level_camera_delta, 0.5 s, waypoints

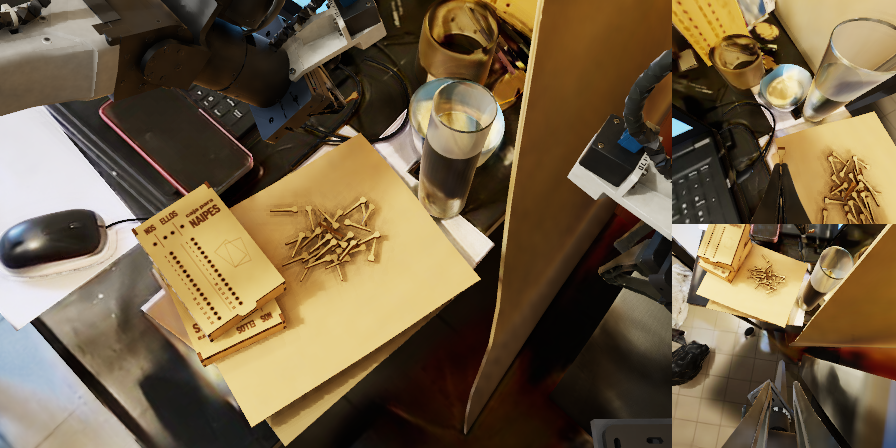R 212 527 221, -40 87 29, 58 0 82, 24. L -4 626 429, 63 75 20, 34 -4 -94, 3. Camera 748, 0 90 43, 100 0 0

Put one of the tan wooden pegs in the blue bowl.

R500500500500500500501 L506505516504509491497
